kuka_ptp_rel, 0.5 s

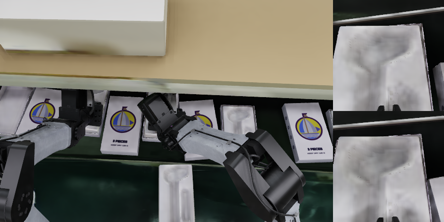R joints 45 121 78 -10 26 39, 413 35 53, 69 8 -72, -1 -99 -12, 10. L joints -4 99 46 7 -6 4, 423 272 57, 69 7 -72, -4 -99 -13, 10. Camera -23 2 857, 48 3 -88, 5 -100 -1

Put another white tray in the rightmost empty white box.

R: PTP_REL {A1 1.92, A2 2.02, A3 -0.11, A4 1.41, A5 4.41, A6 -1.38}
R: GRIP(6.6)
L: PTP_REL {A1 2.60, A2 0.36, A3 -3.76, A4 5.98, A5 4.80, A6 -1.63}
L: GRIP(7.0)
